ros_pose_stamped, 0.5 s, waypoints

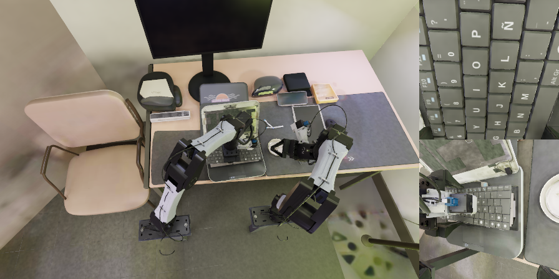R 212 -260 178, 43 56 -70, 2 -79 -61, 92. L 281 -74 53, 2 0 -100, -100 0 -2, 90. Camera -113 38 968, 46 -3 -89, -11 -99 -2
right_pose: {position: {x: 0.2122, y: -0.2599, z: 0.1776}, orientation: {x: -0.921, y: 0.061, z: -0.214, w: 0.319}}
right_gripper: {position: 0.0922}
left_pose: {position: {x: 0.2808, y: -0.0737, z: 0.0531}, orientation: {x: -0.708, y: 0.706, z: -0.008, w: 0.006}}
left_gripper: {position: 0.0895}

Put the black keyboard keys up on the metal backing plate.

right_pose: {position: {x: 0.2122, y: -0.2599, z: 0.1776}, orientation: {x: -0.921, y: 0.061, z: -0.215, w: 0.319}}
left_pose: {position: {x: 0.2759, y: -0.0795, z: 0.0559}, orientation: {x: -0.711, y: 0.703, z: -0.010, w: 0.002}}
left_gripper: {position: 0.0787}
